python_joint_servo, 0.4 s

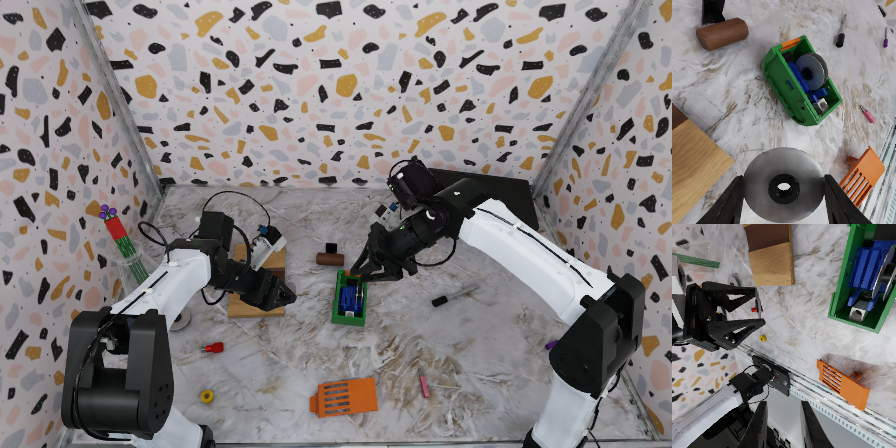R joints 36 104 102 -64 -35 45, 289 14 237, -5 65 -76, -7 -76 -65, 24. L joints -4 90 61 -43 42 23, 308 171 128, 19 -70 -69, -60 -64 48, 59. Camera -136 88 848, 66 -4 -75, -2 -100 3
right.servo_j([0.634, 1.823, 1.785, -1.117, -0.610, 0.791])
right.gripper.move(0.024)
left.servo_j([-0.071, 1.567, 1.056, -0.754, 0.739, 0.393])
left.gripper.move(0.059)

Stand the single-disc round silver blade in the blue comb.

right.servo_j([0.635, 1.828, 1.810, -1.162, -0.576, 0.836])
right.gripper.move(0.023)
left.servo_j([-0.239, 1.577, 1.040, -0.538, 1.053, 0.549])
left.gripper.move(0.019)
